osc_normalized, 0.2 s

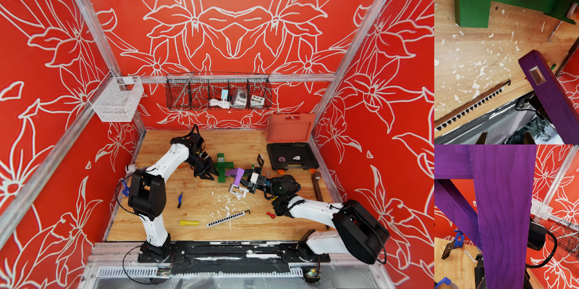R 227 -6 284, 27 93 26, 83 -36 44, 22. L 287 79 154, -19 -65 -74, 24 -76 61, 31. Camera -138 59 881, 65 1 -76, 0 -100 -1

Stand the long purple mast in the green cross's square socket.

[0.000, 0.000, 0.000, 0.003, -0.003, 0.000, 1.00, 0.106, 0.044, -0.134, 0.165, -0.286, -0.099, 0.35]
